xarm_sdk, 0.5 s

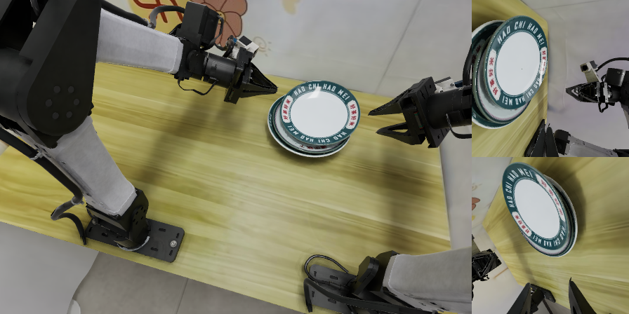R 291 -196 161, 25 58 -77, -44 -64 -63, 36. L 333 23 150, 14 -94 -30, 2 -30 95, 0. Camera -79 -13 551, 49 14 -86, 26 -97 0
right.set_servo_cartesian([290.9, -195.6, 160.5, -140.9, 5.6, -30.2])
right.set_gripper_position(333)
left.set_servo_cartesian([333.3, 22.8, 150.0, 107.4, -1.2, 8.3])
left.set_gripper_position(0)

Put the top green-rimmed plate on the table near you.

right.set_servo_cartesian([308.2, -205.1, 146.3, -139.8, 4.0, -33.0])
right.set_gripper_position(324)
left.set_servo_cartesian([334.6, 34.6, 146.0, 111.1, -0.8, 7.3])
left.set_gripper_position(139)
